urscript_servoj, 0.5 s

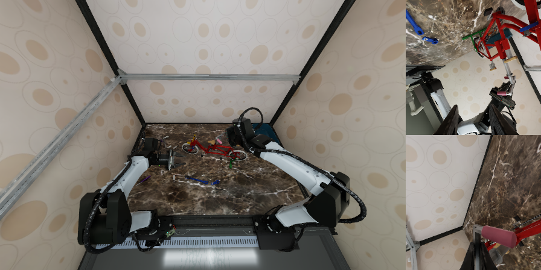R joints 34 89 77 -23 14 91, 409 -84 269, 79 24 -56, -49 -29 -82, 9. L joints 0 78 50 -38 63 -86, 275 157 192, 19 -89 -41, 89 -1 45, 37. Camera -55 63 793, 65 -1 -76, -1 -100 1
servoj([0.5893, 1.5562, 1.3483, -0.4055, 0.2422, 1.5947]) # right
rq_move(232) # right
servoj([0.0062, 1.3686, 0.8760, -0.6563, 1.1076, -1.5090]) # left
rq_move(155) # left

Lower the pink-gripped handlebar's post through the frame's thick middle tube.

servoj([0.5870, 1.5623, 1.3396, -0.3920, 0.2379, 1.5890]) # right
rq_move(255) # right
rq_move(154) # left
